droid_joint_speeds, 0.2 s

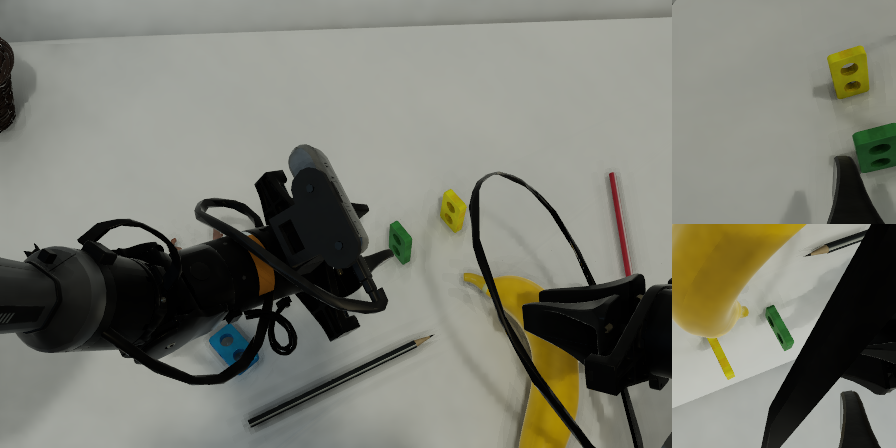R joints -2 70 -13 94 50 74, 214 -137 118, 44 72 -53, -60 68 42, 21. L joints -40 105 -37 25 -36 6, 312 -2 71, 51 -68 -52, -86 -43 -28, 39. Camera -2 5 587, 54 3 -84, 0 -100 -4

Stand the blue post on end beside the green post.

[0.00, 0.00, 0.00, 0.00, 0.00, 0.00, 0.78, -0.22, -0.46, -0.08, -0.01, 1.33, 0.95, 0.60]
